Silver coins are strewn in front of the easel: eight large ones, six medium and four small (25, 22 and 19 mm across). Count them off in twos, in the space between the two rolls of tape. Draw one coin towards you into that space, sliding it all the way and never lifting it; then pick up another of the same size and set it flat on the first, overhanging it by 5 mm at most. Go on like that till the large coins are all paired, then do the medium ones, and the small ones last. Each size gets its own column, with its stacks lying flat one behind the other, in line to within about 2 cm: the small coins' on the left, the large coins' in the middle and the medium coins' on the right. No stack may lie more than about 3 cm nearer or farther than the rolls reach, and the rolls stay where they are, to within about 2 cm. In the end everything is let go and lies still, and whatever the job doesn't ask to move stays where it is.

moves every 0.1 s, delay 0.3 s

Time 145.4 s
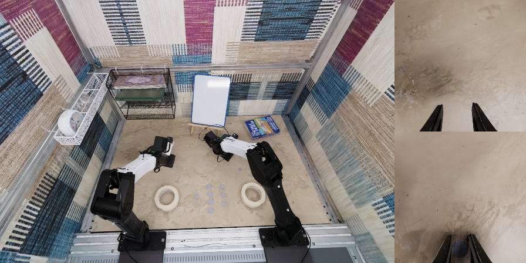C551 R538723389538583541573501432018 L456710372512587547596501473037

R462501461493491505500
R463502459493491505500
R463503459493491505500
R464503457493492505500
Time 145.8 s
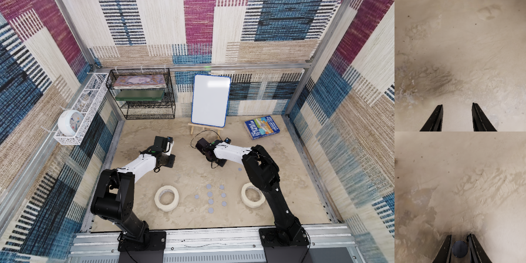C551 R528723381535583544579500438018 L456710372512587547596501473037

R465504456492492505500
R466503455492493505500
R467504454491493505500
R468504453491494504500
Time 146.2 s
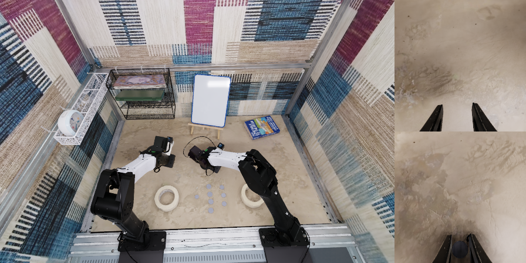C551 R519723373531582548583501444018 L456710372512587547596501473037

R469504453492496504500
R469503454492497504500
R469504455492498504500
R469503457492499503500
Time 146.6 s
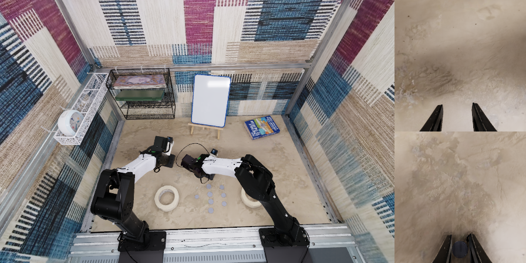C551 R510723363527583549587501450018 L456710372512587547596501473037

R471503459494500502500
R474503462494500502500
R478503465495501502500
R483503471495501501500
